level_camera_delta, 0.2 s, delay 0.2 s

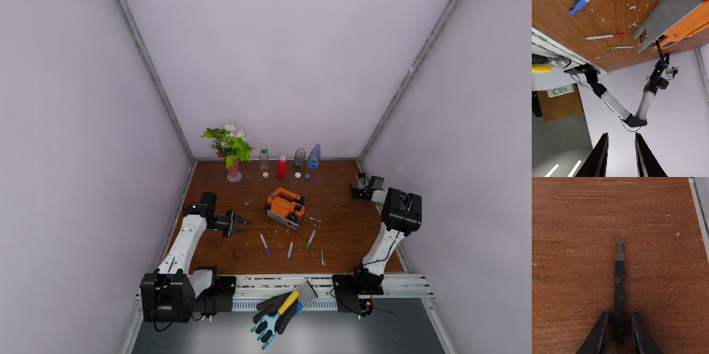R 537 879 603, -1 75 67, 100 1 1, 24. L -68 684 294, 89 45 4, 7 -23 97, 26. Camera 895, 1 78 63, 100 -1 0

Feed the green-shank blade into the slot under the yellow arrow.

R496472494498503501499 L503500499500501500501
